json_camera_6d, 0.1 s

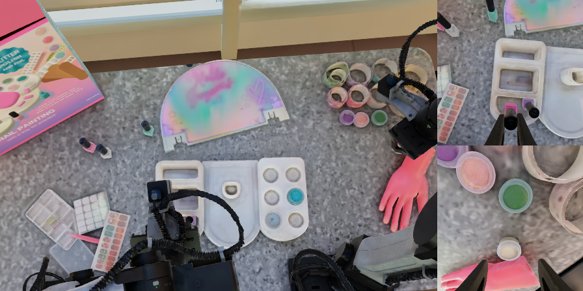R 368 -14 799, 1 27 96, 81 -57 15, 54. L -83 132 700, -6 -33 94, 99 -11 2, 14. Camera 815, 0 -25 -97
{"right": {"position": [0.368, -0.014, 0.799], "rotation": [-0.590, -0.777, 0.219, 0.807, -0.571, 0.150], "gripper": 0.054}, "left": {"position": [-0.083, 0.132, 0.700], "rotation": [-0.101, -0.935, -0.339, 0.993, -0.114, 0.018], "gripper": 0.014}}

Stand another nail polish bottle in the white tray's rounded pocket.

{"right": {"position": [0.367, -0.014, 0.799], "rotation": [-0.588, -0.781, 0.212, 0.809, -0.566, 0.158], "gripper": 0.055}, "left": {"position": [-0.085, 0.133, 0.699], "rotation": [-0.095, -0.938, -0.333, 0.993, -0.111, 0.028], "gripper": 0.008}}
